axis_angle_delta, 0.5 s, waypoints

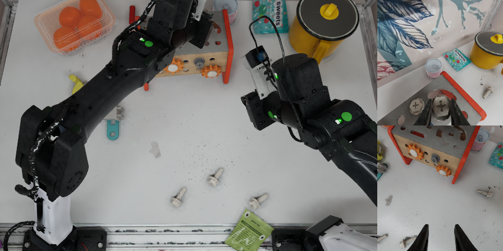R 303 -133 228, 54 34 -77, 51 -86 -2, 32. L 514 -36 235, 73 -49 -48, -56 -83 -1, 22. Camera 12 10 876, 33 -1 -94, 0 -100 1

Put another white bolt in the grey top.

right position: 0.0 0.0 0.0; gripper: 3.2
left position: 0.0 0.0 -1.4; rotation: 0.26 0.96 0.00 1.2; gripper: 0.0
